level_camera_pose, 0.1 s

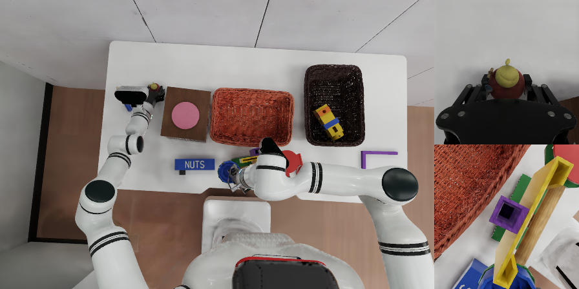R 55 807 -54, -15 98 -11, 60 0 -80, 4. L -245 917 285, 2 71 71, 100 0 -3, 41. Camera 955, -1 100 8, 100 1 0
R514702236485598489560500420004 L439729321502571571600500497041

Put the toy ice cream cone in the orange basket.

R515701237487598487570500429000 L439729321502571571600500497000
